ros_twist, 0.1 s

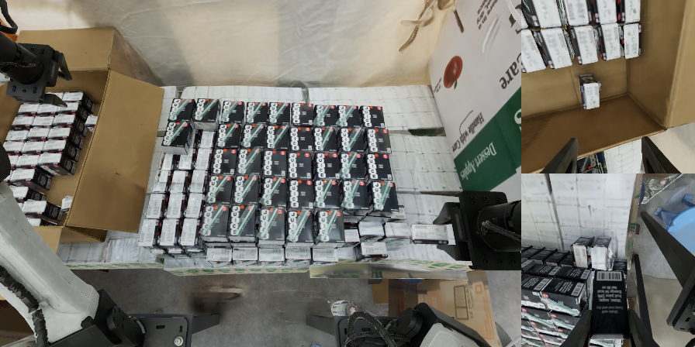R 160 -289 183, 15 10 -98, -99 0 -15, 33. L 464 429 176, 31 0 -95, 95 -7 31, 58. Camera 53 1 631, 43 1 -90, 1 -100 -1

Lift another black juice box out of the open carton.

right_twist: {linear: {x: 0.006, y: -0.014, z: -0.069}, angular: {x: 0.16, y: 0.23, z: 0.01}}
right_gripper: {position: 0.028}
left_twist: {linear: {x: 0.013, y: 0.003, z: -0.066}, angular: {x: -0.05, y: 0.07, z: 0.01}}
left_gripper: {position: 0.058}
